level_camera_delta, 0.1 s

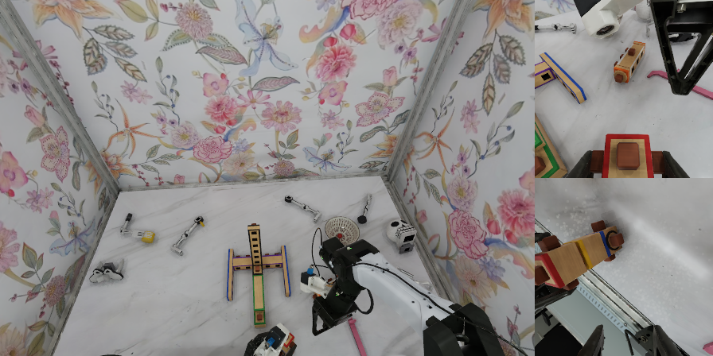R 117 767 216, -38 85 -37, 75 52 42, 38. L 22 778 190, 61 39 69, 75 -1 -66, 53. Camera 866, -2 72 70, 100 2 0

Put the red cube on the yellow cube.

R500500500500500500499 L493517496498503509459
